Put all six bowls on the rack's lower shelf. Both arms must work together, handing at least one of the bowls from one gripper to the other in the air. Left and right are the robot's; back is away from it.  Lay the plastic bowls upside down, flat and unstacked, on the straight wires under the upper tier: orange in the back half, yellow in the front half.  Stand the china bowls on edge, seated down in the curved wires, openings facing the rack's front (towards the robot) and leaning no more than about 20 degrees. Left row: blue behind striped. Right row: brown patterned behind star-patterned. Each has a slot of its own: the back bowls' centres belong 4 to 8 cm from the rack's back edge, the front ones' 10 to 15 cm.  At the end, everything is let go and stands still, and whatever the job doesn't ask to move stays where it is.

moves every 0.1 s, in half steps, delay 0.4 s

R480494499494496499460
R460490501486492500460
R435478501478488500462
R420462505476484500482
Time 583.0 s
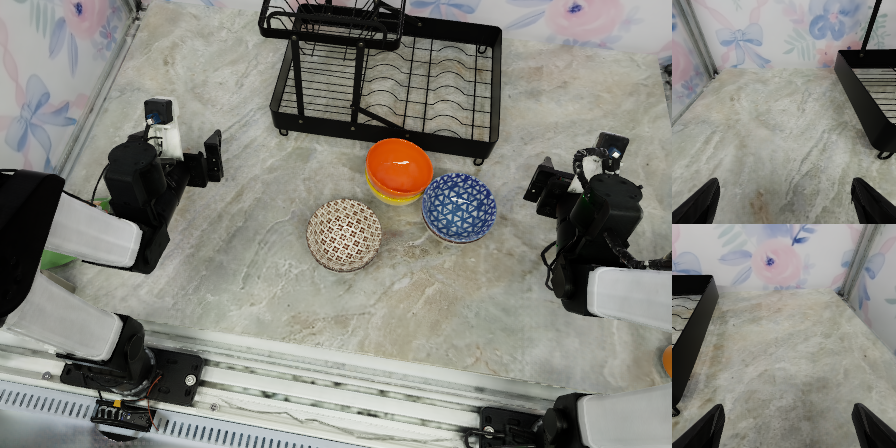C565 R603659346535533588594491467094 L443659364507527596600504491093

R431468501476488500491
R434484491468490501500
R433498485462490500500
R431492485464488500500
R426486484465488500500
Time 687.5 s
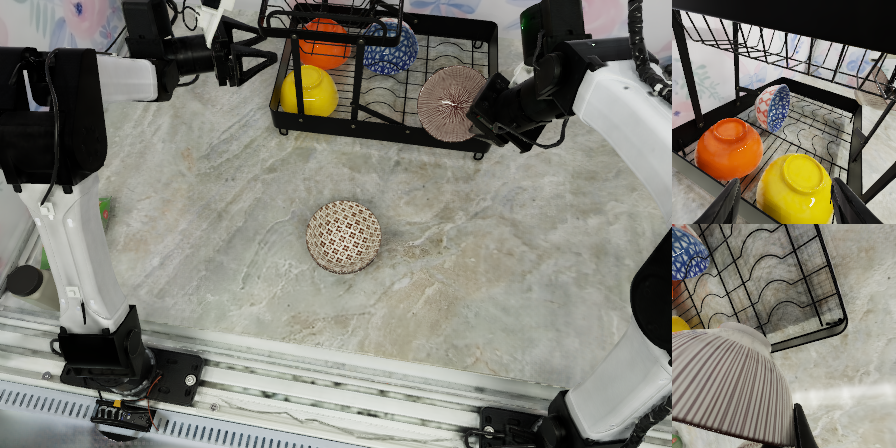C565 R560653360480590539583537458007 L475647400595512530532484407063

R472464626578478467494
R467470617575478465494
R464464613576480467494
R462452612576482471494
R467436607575486475494
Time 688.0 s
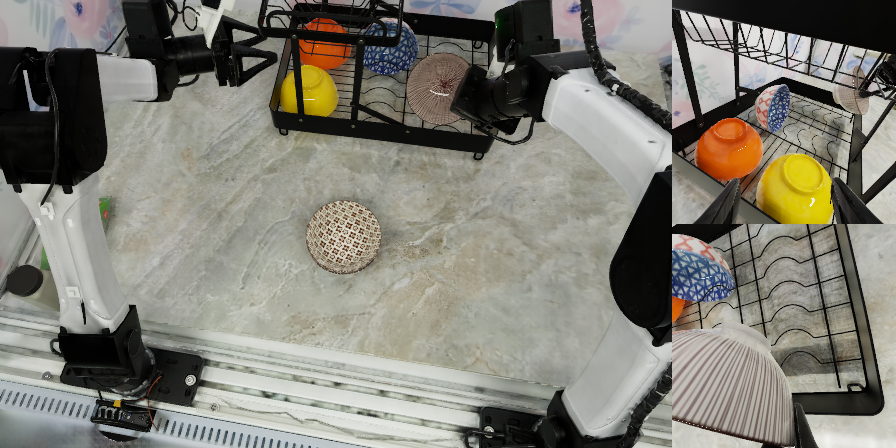C565 R558658374488582556593529478007 L475647400595512530532484407063

R471424604572488480494
R476418601568492483494
R481420594562494486494
R485426582555496489494
R492428574547498490494
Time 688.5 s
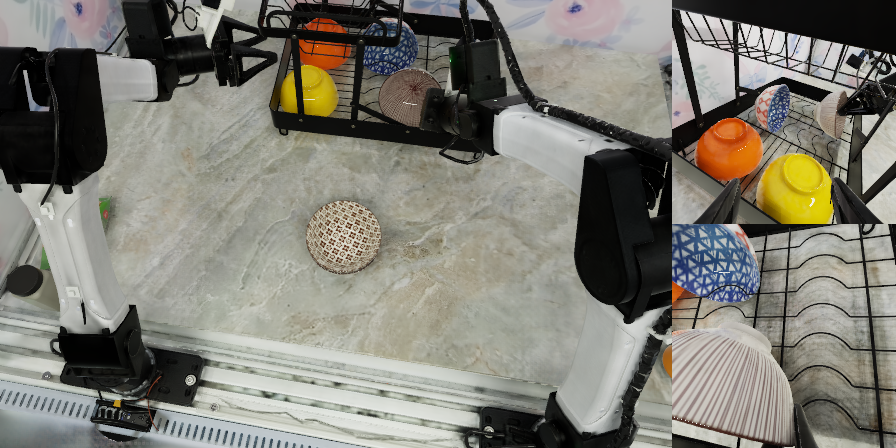C565 R550668384491570570599515498007 L475647400595512530532484407063

R497432567541500491494
R498436563537500492494
R500442559535500492494
R499446555533500492494
R501448553531502493494
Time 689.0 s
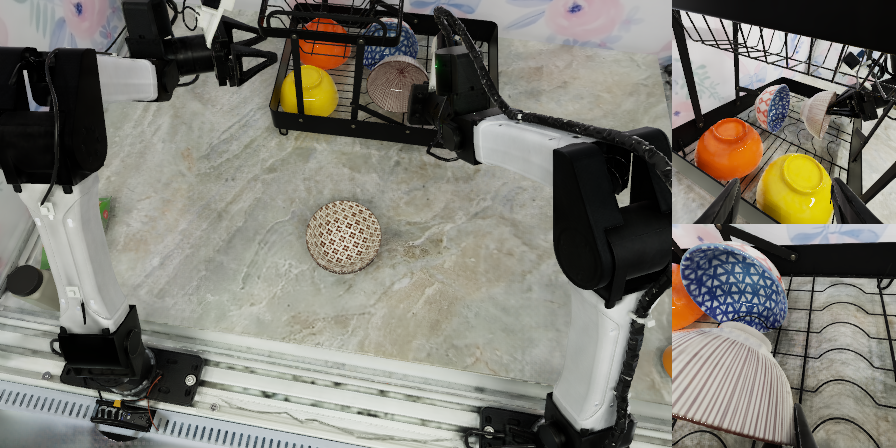C565 R546667392490558581599508506007 L475647400595512530532484407063

R500448549527502493494
R499442543526502498494
R503442540526504500494
R512442536526506500494
R512440536524506500494
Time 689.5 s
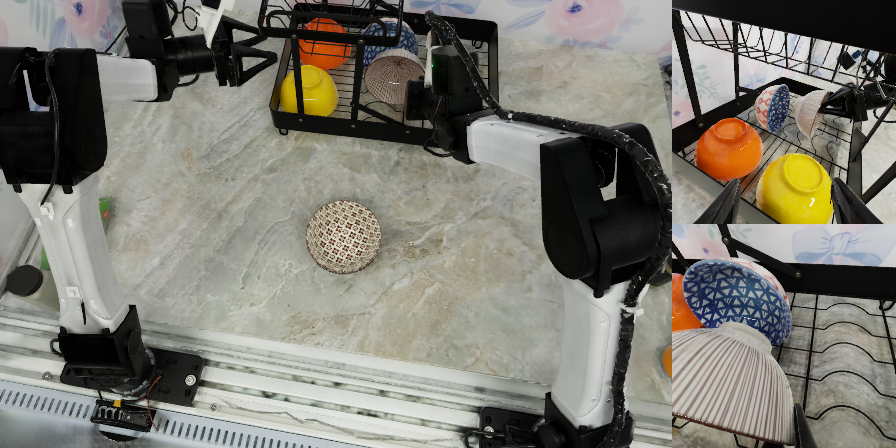C565 R545667396491553584600503509007 L475647400595512530532484407063

R514440536524506500494
R510442535524506500494
R509444529523506502494
R506448525519504503494
R501452520517502505494
